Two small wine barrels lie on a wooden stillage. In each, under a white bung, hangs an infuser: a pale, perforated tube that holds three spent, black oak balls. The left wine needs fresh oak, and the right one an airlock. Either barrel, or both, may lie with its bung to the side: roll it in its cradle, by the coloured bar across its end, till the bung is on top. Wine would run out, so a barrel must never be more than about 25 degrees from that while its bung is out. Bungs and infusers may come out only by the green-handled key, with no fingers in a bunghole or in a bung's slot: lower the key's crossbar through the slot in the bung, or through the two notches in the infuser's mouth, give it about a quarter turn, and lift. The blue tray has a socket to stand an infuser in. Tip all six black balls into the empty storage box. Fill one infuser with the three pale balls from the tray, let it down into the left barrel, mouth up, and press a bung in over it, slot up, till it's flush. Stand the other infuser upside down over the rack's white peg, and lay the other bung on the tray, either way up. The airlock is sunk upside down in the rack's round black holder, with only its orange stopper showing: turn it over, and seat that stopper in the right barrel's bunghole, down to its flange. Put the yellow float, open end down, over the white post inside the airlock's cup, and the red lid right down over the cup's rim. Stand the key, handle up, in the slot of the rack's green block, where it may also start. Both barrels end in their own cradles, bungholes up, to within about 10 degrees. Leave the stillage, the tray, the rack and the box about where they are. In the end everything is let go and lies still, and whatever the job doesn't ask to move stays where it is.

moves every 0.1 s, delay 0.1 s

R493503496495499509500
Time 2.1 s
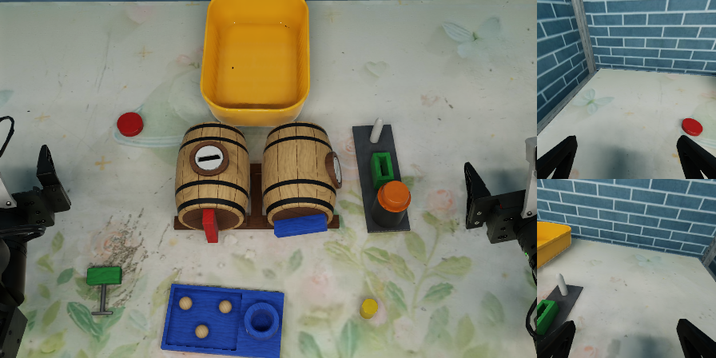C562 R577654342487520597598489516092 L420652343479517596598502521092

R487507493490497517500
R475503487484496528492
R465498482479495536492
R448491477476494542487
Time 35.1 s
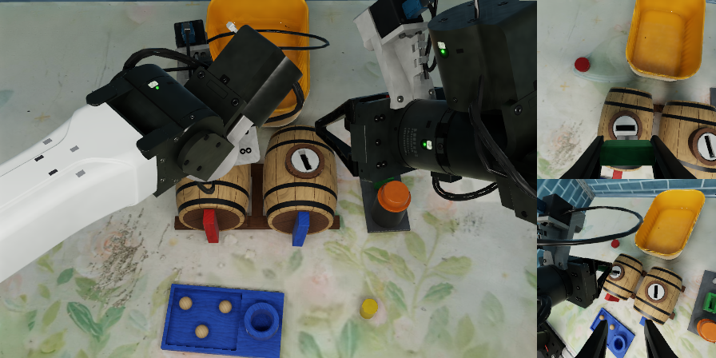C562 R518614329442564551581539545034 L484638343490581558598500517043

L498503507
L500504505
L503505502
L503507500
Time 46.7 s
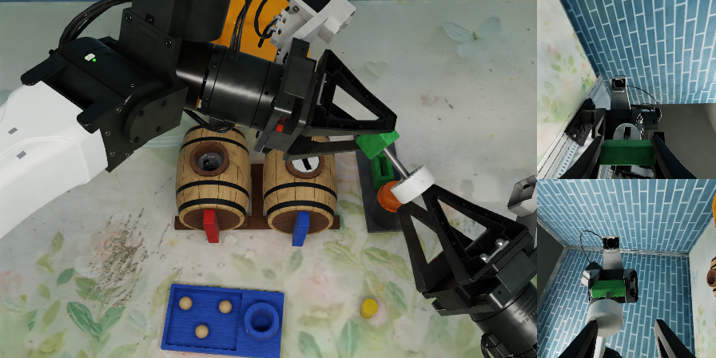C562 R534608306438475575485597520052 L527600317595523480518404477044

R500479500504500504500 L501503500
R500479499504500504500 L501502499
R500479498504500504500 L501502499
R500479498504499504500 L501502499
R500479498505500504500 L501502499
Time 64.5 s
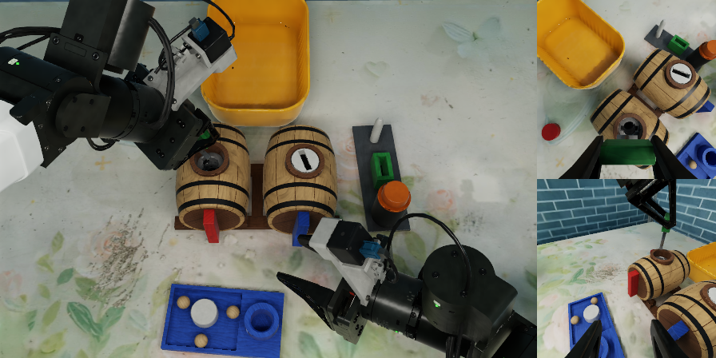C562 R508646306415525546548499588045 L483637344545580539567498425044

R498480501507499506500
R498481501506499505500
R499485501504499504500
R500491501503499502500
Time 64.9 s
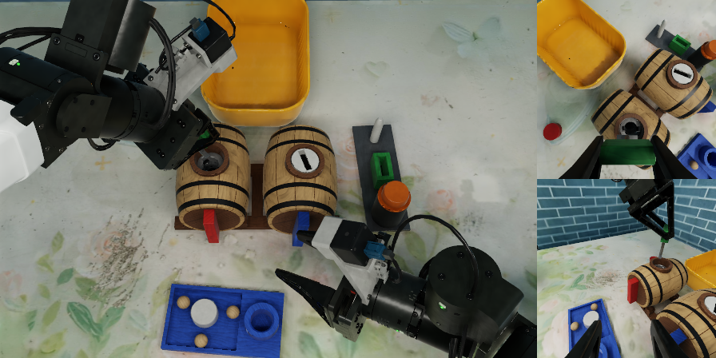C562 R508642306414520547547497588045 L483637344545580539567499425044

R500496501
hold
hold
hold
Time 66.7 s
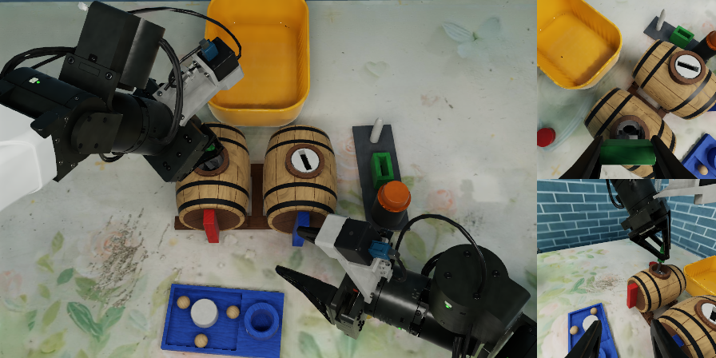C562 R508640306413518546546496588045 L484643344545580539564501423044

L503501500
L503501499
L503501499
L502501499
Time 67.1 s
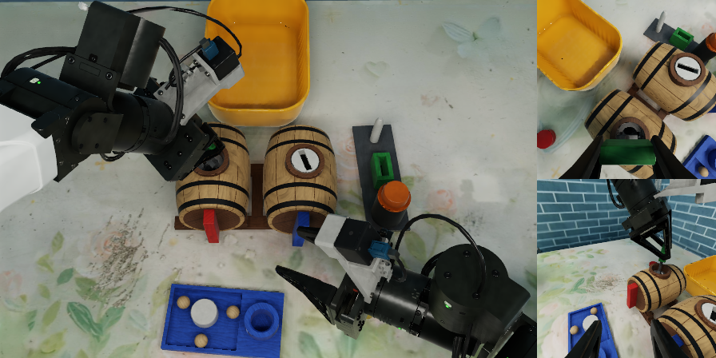C562 R508640306413518546546496588045 L484643344546580539564500423044

L502501499
hold
hold
hold
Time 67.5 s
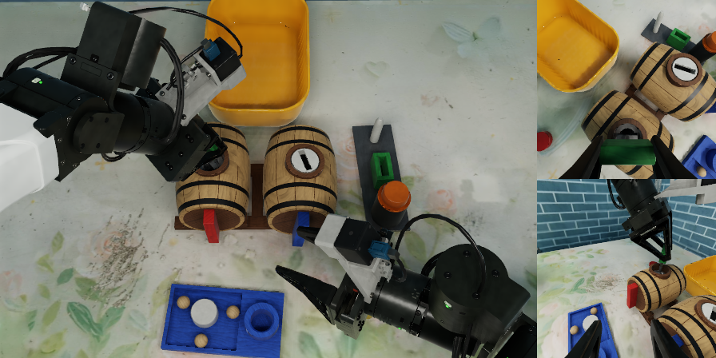C562 R508640306413518546546496588045 L485644344547580538563499422044

hold
L500500501
L500500502501500500490
L500502501
L500504501
L499505500
L499503501
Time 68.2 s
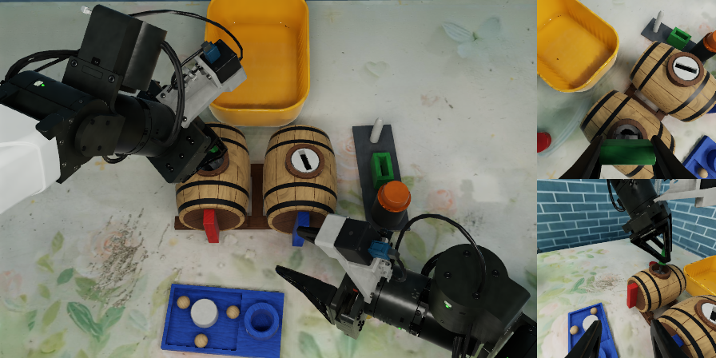C562 R508640306413518546546496588045 L485645344547580537563499422044

L500503502
L501503502
L500505501
L499507500500499500490
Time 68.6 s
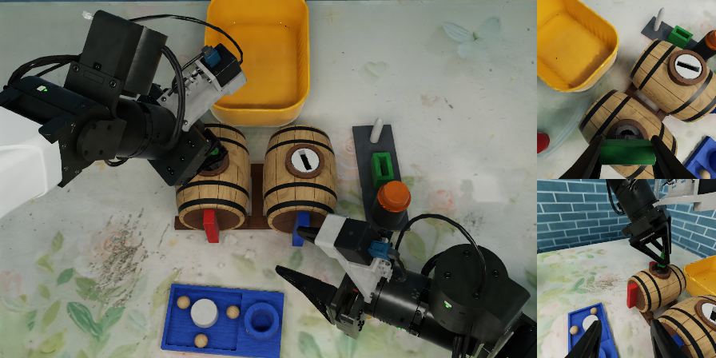C562 R508640306413518546546496588045 L485646344547580538563499422044

L499505500
L500503501
L499502500
L499502499
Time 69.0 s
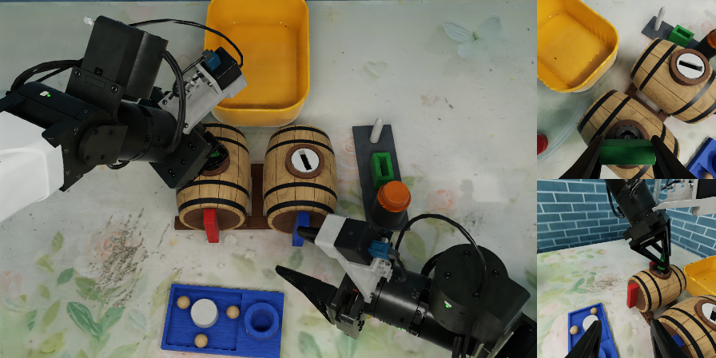C562 R508640306413518546546496588045 L485647344548579538563500422044

L499502499
L499502500
L499502500
L499502500
L499502499
L499502499
L499502499
L498502499
L498502499
L498502499
L498502499
L494501504499491501490
L490500510499481500490
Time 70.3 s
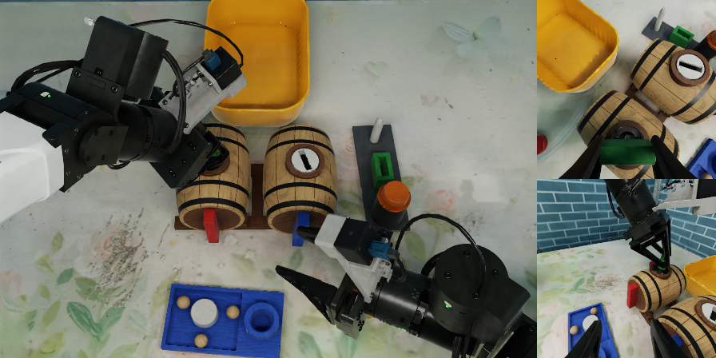C562 R508640306413518546546496588045 L485647344548579539564499423044

L488501509499471500490
L485501508499464501490
L484502505500460501490
L483503503499458501490
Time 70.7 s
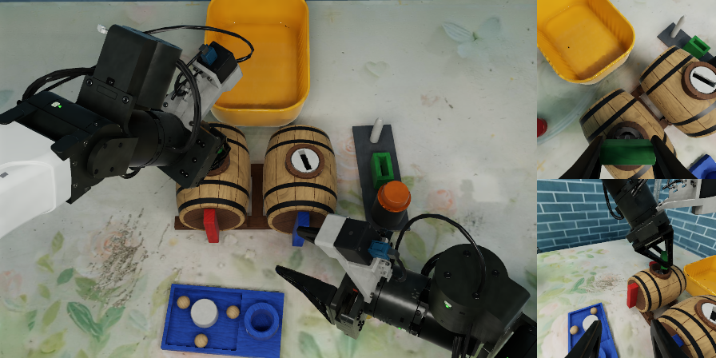C562 R508641306413518546546496588045 L485647345536580548581498442044

L482503501499457501490
L481504498498457501490
L481505496498457501490
L481505495497458502490
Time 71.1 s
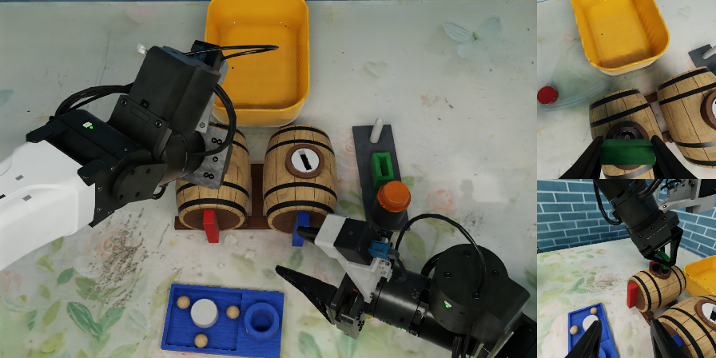C562 R508641306413518546546496588045 L484647345519579559596498472044

L482505493497458503490
L482505491496459503490
L486504492496464503490
L491503493496468502490
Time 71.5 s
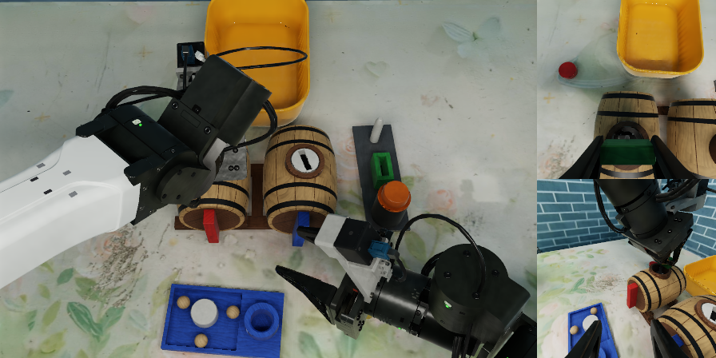C562 R508641306413518546546496588045 L483647345494578562599497513044

L497502496497478502490
L502500499498485501490
L502496499498492500490
L503491500498495499490
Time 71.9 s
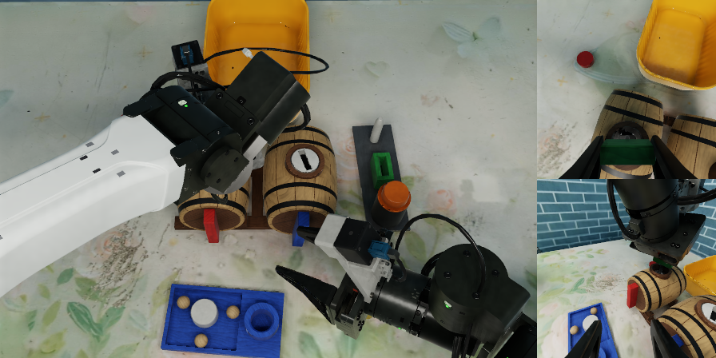C562 R508641306413518546546496588045 L483647345481579559595500531044

L503485499498498499490
L504479500
L503476501
L502477501
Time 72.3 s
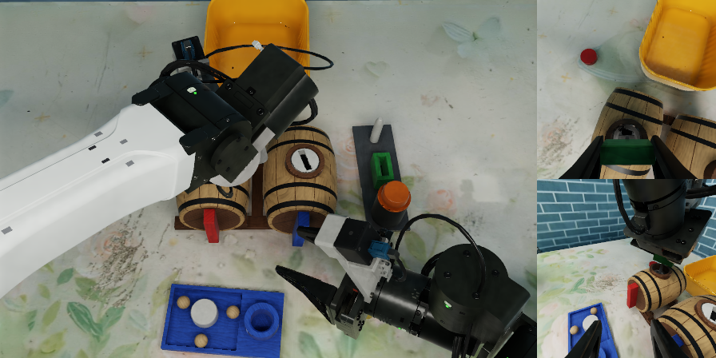C562 R508641306413518546546496588045 L483645344480580556594501533044

L502482501
L502486502
L503487503
L503488503
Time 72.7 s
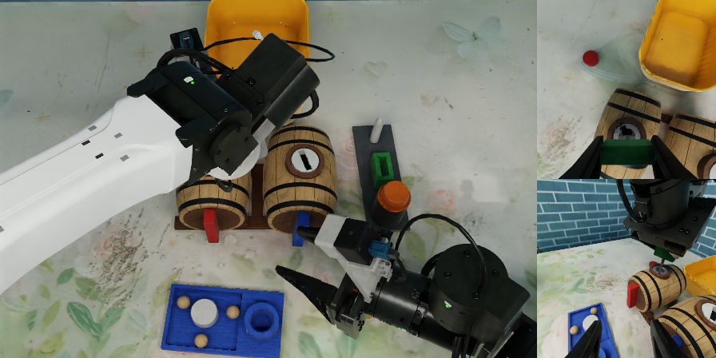C562 R508641306413518546546496588045 L483643344480580556594501533044

L503489503
L503489503
L502490503
L502493502
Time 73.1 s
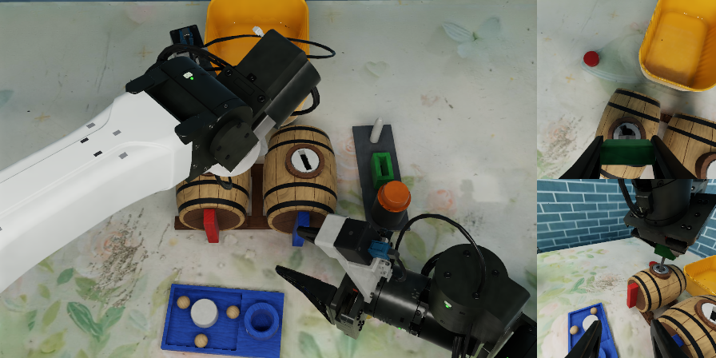C562 R508641306413518546546496588045 L483642344480580556594501533044

L502495502
L502497502
L502498502
L501498502
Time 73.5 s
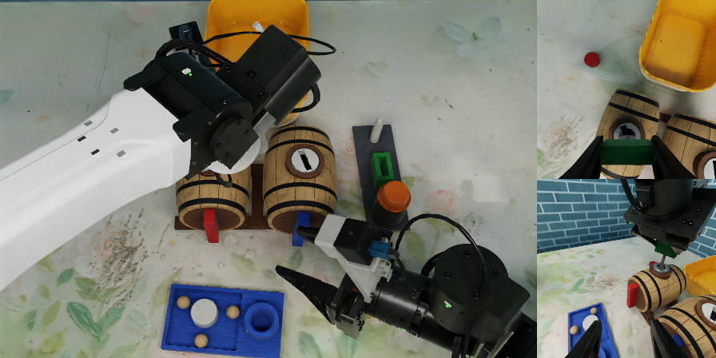C562 R508641306413518546546496588045 L483641344480580556594501533044

L501498502
L501498502
L501498502
L501498502
L501498502
L501498502
L501498501
L501498501
L502495502
L502492502
L502483502
L502477502
L500473500
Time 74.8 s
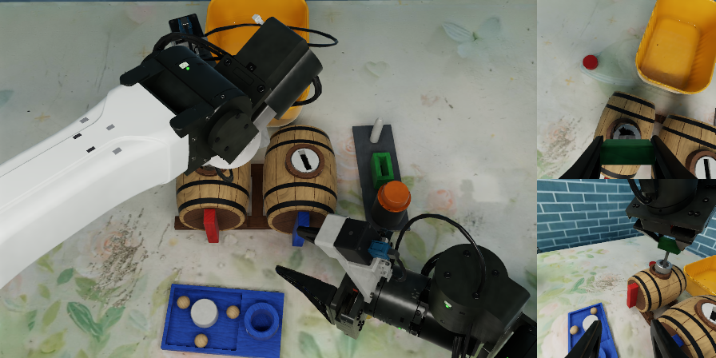C562 R508641306413518546546496588045 L484637345481580557595499533044

L498474498
L498475497
L497477497497499502490
R500514489498490491500 L499479498498500502490
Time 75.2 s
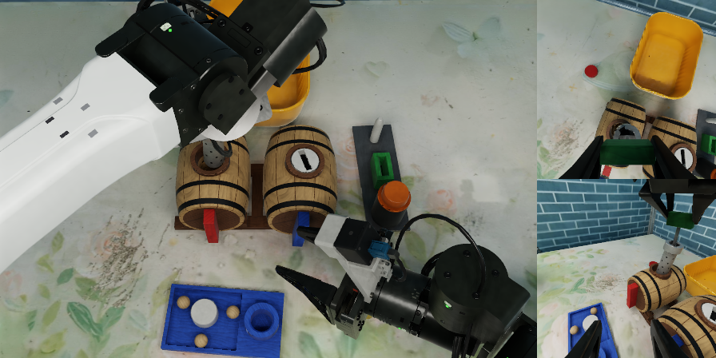C562 R508641306413518546546496588045 L485625346483579560595496532044

R500529478497480482500 L499481498497501502490
R505526473499466477500 L502488497497507505490
R510516468501455477500 L507493497498513506490
R516487495504454488505 L512496492499523508490
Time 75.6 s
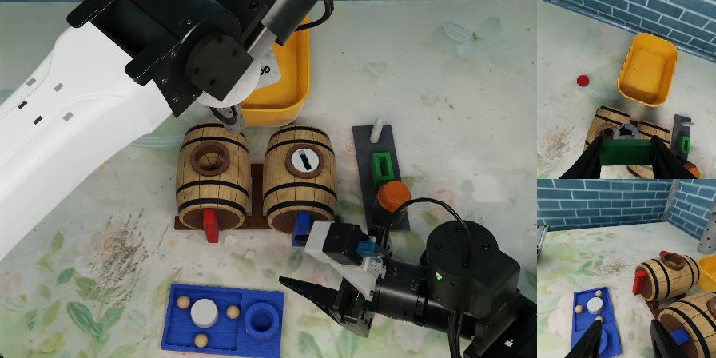C562 R509644306411534530527488595045 L489614349490575565595489528044

R518466515505454499505 L519492488502532507490
R518469538501466507505 L521493477505540506490
R516475544498476513500 L521490469508545504490
R504492526494485512500 L523496464510548503490
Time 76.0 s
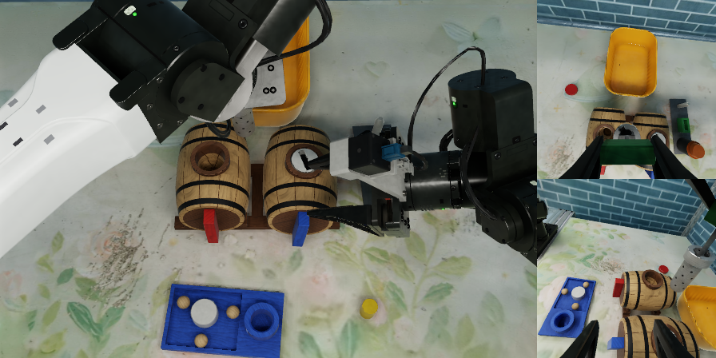C562 R514633324407534509502479598050 L493615346504575567600493501044

R493501514493491510500 L527503465511550502490
R482506493494493506500 L528515465511549502490
R475506485495492505500 L528522465510548502490
R478506481495493503500 L523521469509542502490
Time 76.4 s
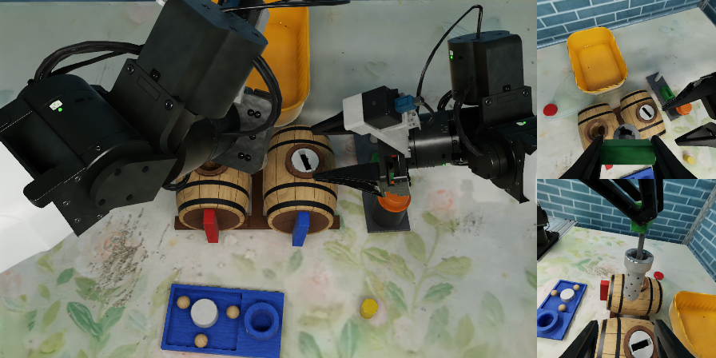C562 R514633332404528503497481598051 L498618334533570564590496457044

R485510482494494502500 L518516474508536501490
R494511487493496501500 L512509482506526500490
R497510489493497501500 L506506486505518499490
R498510489493497500500 L501503492503511499490
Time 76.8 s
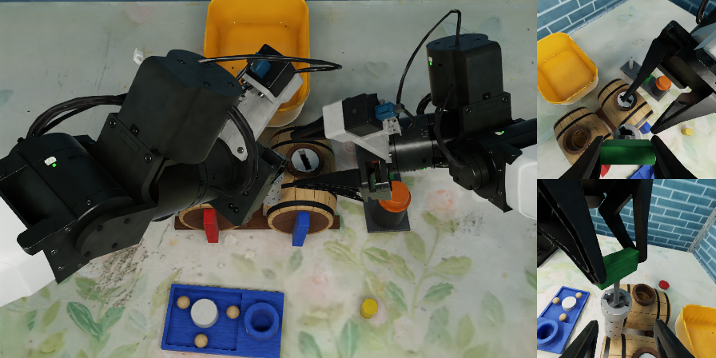C562 R509633330403526499494480598051 L503624327552567553571500430044

R498509489493497500500 L498502494502506500490
R498510488494497500500 L498501496501504500490
R498510489494497500500 L497502495
R498509490494497500500 L497502495
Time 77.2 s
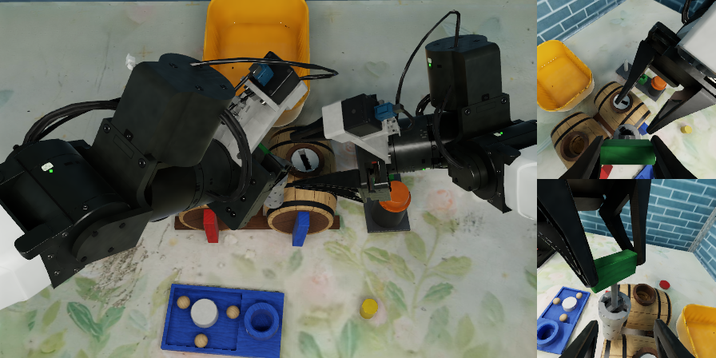C562 R509634329403526498494482598051 L503624327554566552568501427044

R499505493496498500500 L496503495
R500502496 L497503496
R501501497 L498503497
R500500498 L499502498
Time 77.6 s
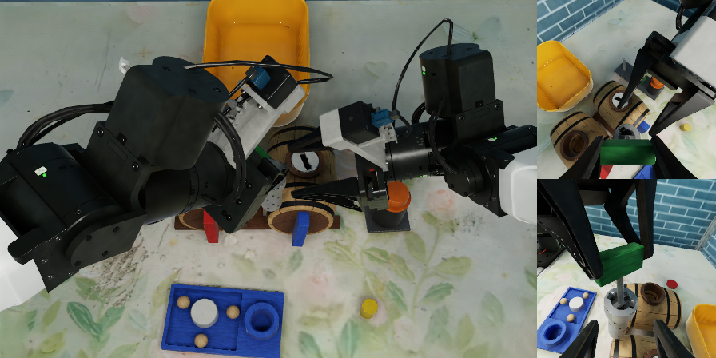C562 R509636327403526496492485599051 L503625326555566551567501426044

hold
hold
hold
hold
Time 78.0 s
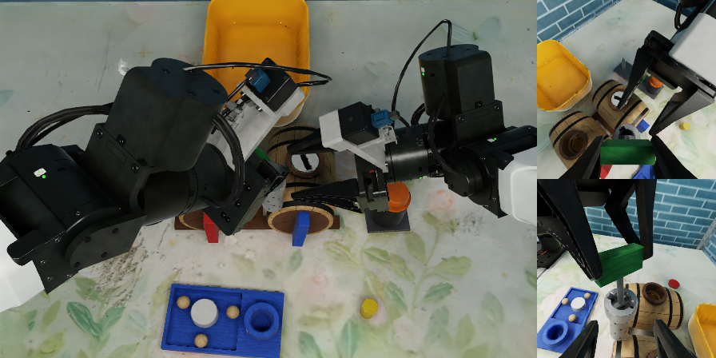C562 R509636327403526495492486599051 L503625325555566551567501426044

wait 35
R498497503500501502500
R495493506501502503500
R489493504501502504500
R484494503500502505500
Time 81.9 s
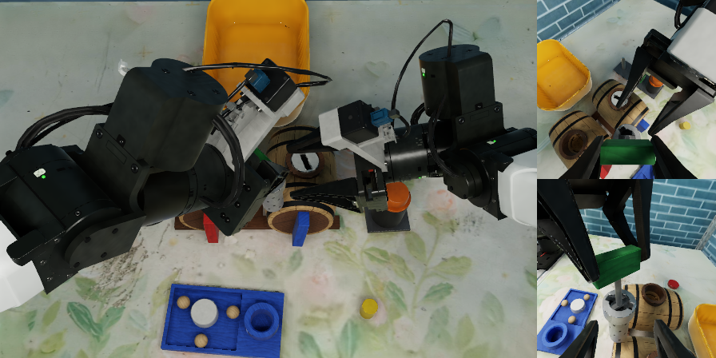C562 R507635327403524497493486599051 L503625325555566551567501426044

R482500499499501505500
R483504497498500504500
R487507498498500502500
R490510499497500501500
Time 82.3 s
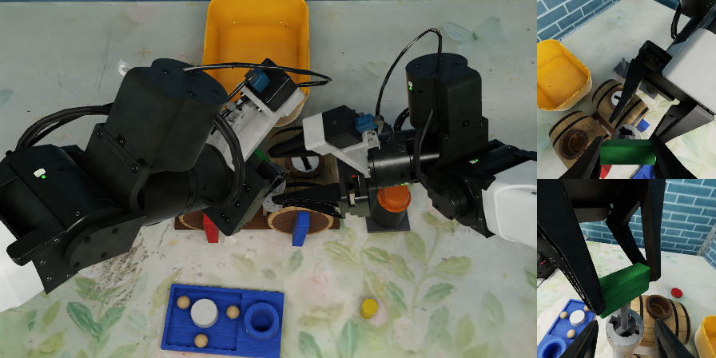C562 R503634325402521495493487599051 L503625325555566551567501426044

R494511502
R497511504
R498510505
R498509504
